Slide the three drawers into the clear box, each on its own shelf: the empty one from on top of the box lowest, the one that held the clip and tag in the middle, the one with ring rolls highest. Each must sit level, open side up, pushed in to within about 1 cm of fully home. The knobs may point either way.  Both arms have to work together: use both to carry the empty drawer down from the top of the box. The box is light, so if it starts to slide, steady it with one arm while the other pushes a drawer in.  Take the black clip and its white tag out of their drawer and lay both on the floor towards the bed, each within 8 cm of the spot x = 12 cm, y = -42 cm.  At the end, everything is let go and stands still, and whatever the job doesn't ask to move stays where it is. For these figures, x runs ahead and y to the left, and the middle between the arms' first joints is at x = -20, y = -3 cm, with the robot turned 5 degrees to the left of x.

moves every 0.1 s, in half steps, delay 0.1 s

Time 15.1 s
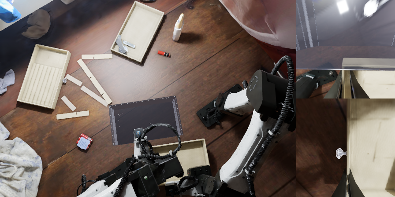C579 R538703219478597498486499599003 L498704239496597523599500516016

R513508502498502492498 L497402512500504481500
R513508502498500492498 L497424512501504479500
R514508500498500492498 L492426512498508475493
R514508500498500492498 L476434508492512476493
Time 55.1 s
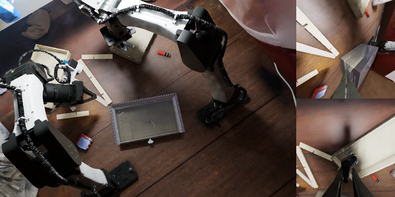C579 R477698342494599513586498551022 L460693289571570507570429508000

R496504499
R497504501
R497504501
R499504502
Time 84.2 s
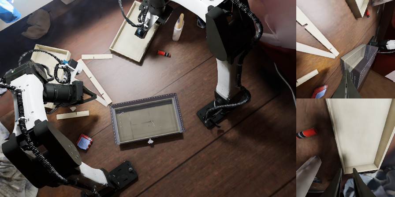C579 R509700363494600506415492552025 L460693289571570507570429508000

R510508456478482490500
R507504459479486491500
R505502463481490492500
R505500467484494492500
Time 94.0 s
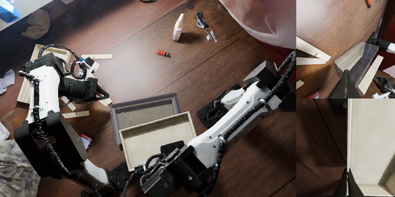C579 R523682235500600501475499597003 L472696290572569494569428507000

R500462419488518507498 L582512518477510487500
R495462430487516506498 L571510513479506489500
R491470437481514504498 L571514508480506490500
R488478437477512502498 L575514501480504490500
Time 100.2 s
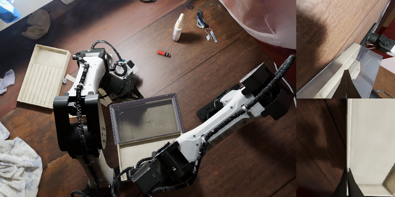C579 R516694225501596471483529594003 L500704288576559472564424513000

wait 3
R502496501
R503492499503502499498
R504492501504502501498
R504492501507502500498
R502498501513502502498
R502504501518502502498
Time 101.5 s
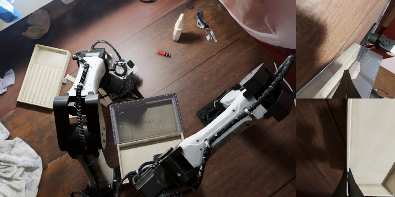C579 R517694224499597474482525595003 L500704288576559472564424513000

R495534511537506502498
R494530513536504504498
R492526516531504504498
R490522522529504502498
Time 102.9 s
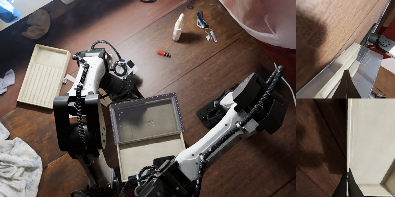C579 R516699224496599490483509598003 L500704288576559472564424512000

R497510522517500499498
R500506519513500499498 L499498494
R501504517510500499498 L499498494
R500502514507500500498 L500496493
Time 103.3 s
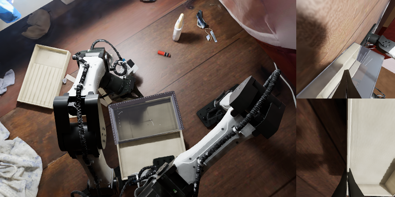C579 R516701226496600495483504598003 L500704289576559473564424511000

R502500511 L500496493
R501500510 L500496493
R501500510 L500496493
L500498493
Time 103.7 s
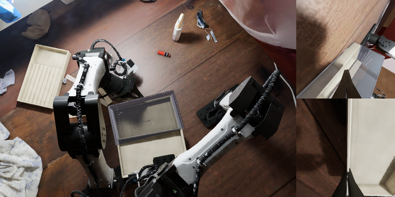C579 R516701228496600500483500599003 L500704288576559473564424512000

R502496489494500498498
R502496487493500500498
R502496487493500500498
R500496488493500500498
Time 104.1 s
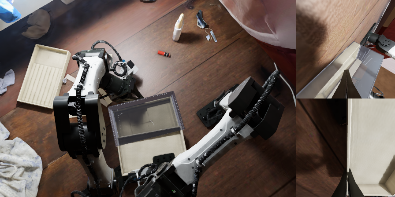C579 R516701229496600501483498598003 L500703288576559472564424513000

R500496488493500500498
R500498488493500500498 L498502511501500498520
R500502488493500500498 L496502517501500498520
R502502489493500500498 L502500518498500506533
R501502491 L509502523498500513520
R502502494 L514506523499500521529
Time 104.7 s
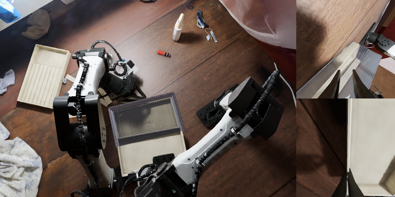C579 R516701228496600500483499599003 L500702288576559471564424514033

R502502494 L515508521498502525519
R502502494 L512508525500500526529
R502502494 L511506527501498527520
R502502494 L511506527501498527529
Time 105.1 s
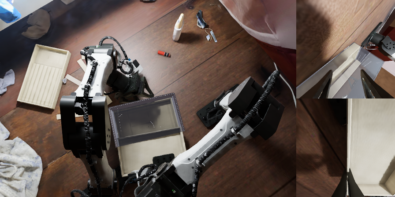C579 R516701228496600500483499599003 L503703287569564466571431515070

R502500494 L512504529503498528519
R499500494 L510502525506498520510
R497498493 L505502518507498514500
R497498493 L499502516509496508500
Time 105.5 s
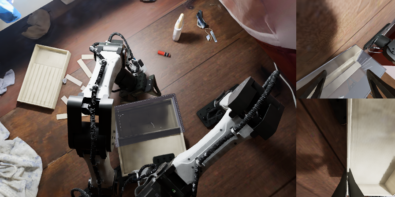C579 R516702228496600500483499599003 L505703287562570463578440517093

R496498495 L500500514510498507500
R496498495 L503500509511498505500
R495498497 L506500506511498505500
R495498497 L505500503509498504500
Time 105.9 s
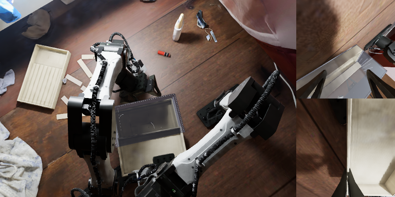C579 R516702228496600500483499599003 L505704287561571464579441517093

R495498497 L505500503508500503500
R495498497 L504500505508500503500
R495498497 L504502505506500502500
R495498497 L504502505506500502500
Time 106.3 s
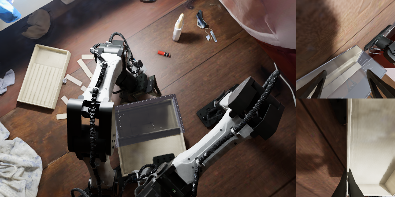C579 R516702228496600500483500599003 L506703287561572465579441517093

R495498497 L504500505506500502500
R497498498 L504500505506500502500
R497498498 L503500507
R497498498 L501500506
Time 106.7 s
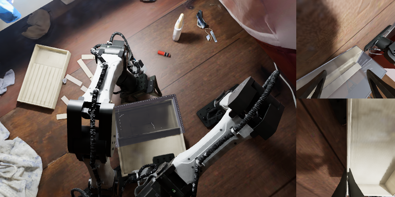C579 R516702228496600500483500599003 L506703287560572466579442517093

R497498498 L499502504
R497498498 L499502504
L498500503
L498500503
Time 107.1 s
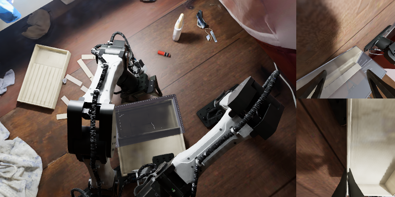C579 R516702228496600499483500599003 L506703287560573467580442516093

L498500503
L498500503
hold
L499500504
R501500503 L499500504
R503500509502496501498 L499500504
R502500518 L499500504
R500500529
R502502537
R503504543
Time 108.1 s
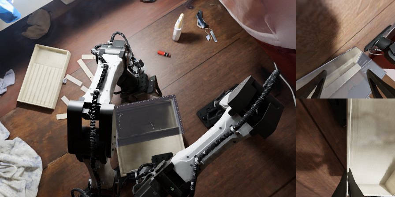C579 R515701229496600498482502598003 L506704287560573467580442516093

R508504536
R507506533
R508504532
R509504534
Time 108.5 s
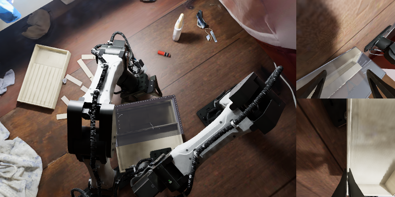C579 R514701232496600497481502598003 L506704287560573467580442516093

R508506536
R508506536
R509506534
R509506530
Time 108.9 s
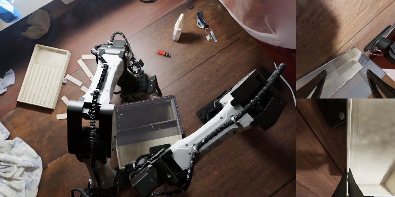C579 R514701235496600497481502598003 L506704287560573467580442516093

R511506524
R511506519
R511506519
R511506519
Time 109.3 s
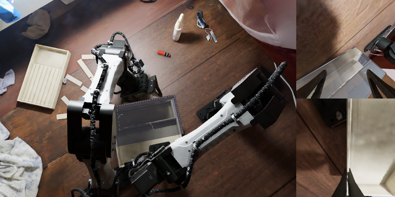C579 R514701236496600497481502598003 L506704287560573467580442515093

R509506515
R506506513
R503506509
R502506508
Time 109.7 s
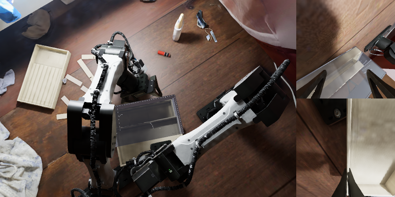C579 R514701237496600497481502598003 L506704287560573467580442515093

R501504506
R501502503
hold
hold
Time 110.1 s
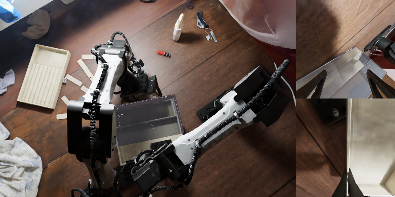C579 R514701238495600498481501598003 L506704287560573467580442515093

hold
R502502501501500498514
R502502501501500498513
R502502501501500498510
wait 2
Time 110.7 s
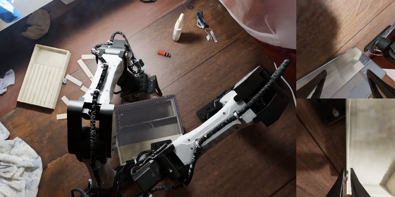C579 R514701238495600498481501598014 L506704288560573467580442515093

hold
R499500502516502501500
R496500499531502504500
R492498505543502507500
R490494505547500509500
R487490523550500511500
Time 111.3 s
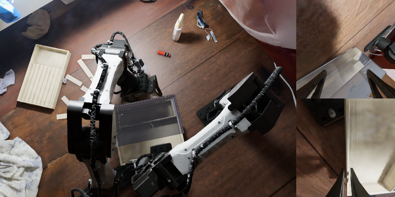C579 R514702238494599508482491598014 L506704288560573467580441515093

R487488535553502513500
R487488542556500513500
R487488546557500511500
R488486552559498512500
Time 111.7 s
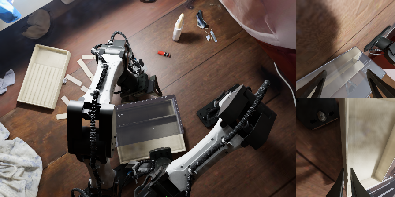C579 R511702240488594533484466593014 L506704288560573467580441515093

R488484554559498512500
R492482552554496512500
R494480546548496510500
R494480539541496507500
